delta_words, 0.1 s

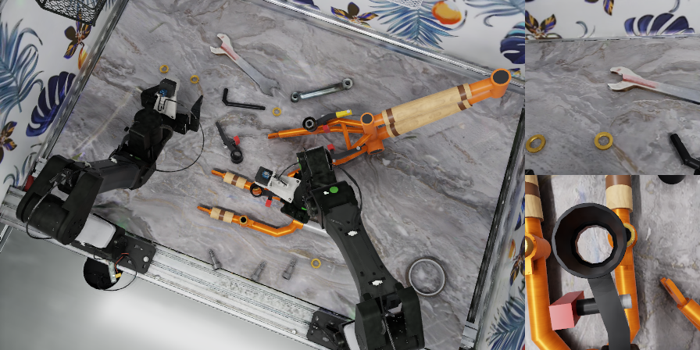R 59 1083 224, -38 91 18, 41 0 91, 11. L -193 1080 479, 33 33 89, 93 3 -36, 94. Camera 1181, 0 97 25, 100 0 0

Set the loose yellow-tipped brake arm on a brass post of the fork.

R left 4 up 6 away 22 tipaway 4 cw 1 tipright 1 close 11 L right 0
